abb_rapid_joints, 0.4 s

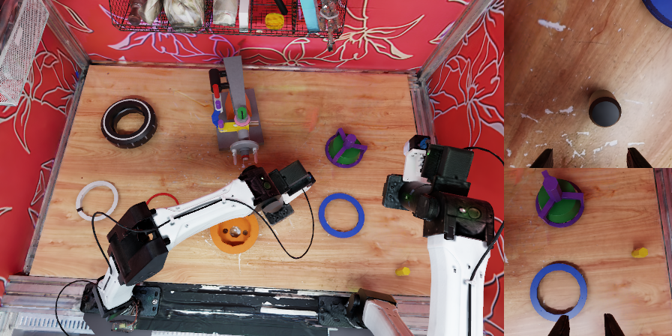R joints -9 66 71 -66 -2 -3, 265 -342 222, 48 -4 -88, -10 -99 -1, 27. L joints -58 122 100 -54 -1 1, 255 -87 67, 15 -18 -97, -84 -54 -3, 52. Camera 24 -38 890, 38 2 -93, 5 -100 -1
T_ROB_R: MoveAbsJ [-8.7,66.4,71.4,-66.3,-2.4,-3.2], vmax, fine, tool0;
T_ROB_R: g_MoveTo 27.2;
T_ROB_L: MoveAbsJ [-57.7,121.9,100.2,-54.3,-1.5,0.7], vmax, fine, tool0;
T_ROB_L: g_MoveTo 51.6;

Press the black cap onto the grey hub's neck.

T_ROB_R: MoveAbsJ [-8.7,66.4,71.6,-66.3,-2.5,-3.2], vmax, fine, tool0;
T_ROB_R: g_MoveTo 26.4;
T_ROB_L: MoveAbsJ [-58.2,124.4,102.3,-53.3,1.3,2.8], vmax, fine, tool0;
T_ROB_L: g_MoveTo 51.0;
